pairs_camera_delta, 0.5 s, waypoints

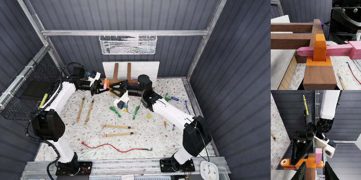R -128 -8 686, -99 -11 11, -2 -66 -76, 30. L -168 -16 764, 99 9 13, 2 77 -64, 25. Camera 891, 0 -64 -77

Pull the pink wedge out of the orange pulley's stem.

R: position x=-33 y=-9 z=-1 rotation rx=-1.0 ry=-0.7 rz=+0.5 grip=-1 | L: position x=+0 y=+0 z=+0 grip=-25
